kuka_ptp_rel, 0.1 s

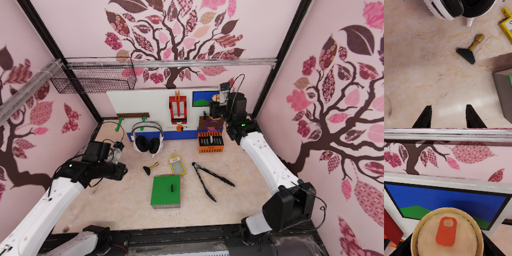R joints 12 87 85 -13 2 1, 480 -205 363, 95 17 -27, 17 -98 0, 66. L joints -11 64 58 -56 2 3, 259 244 172, 45 -12 -88, -26 -97 0, 38. Camera -73 -51 817, 66 -4 -75, -5 -100 1

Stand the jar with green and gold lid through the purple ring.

R: PTP_REL {A1 0.05, A2 -0.24, A3 -1.86, A4 1.76, A5 0.07, A6 -0.07}
R: GRIP(51.7)
L: GRIP(38.8)
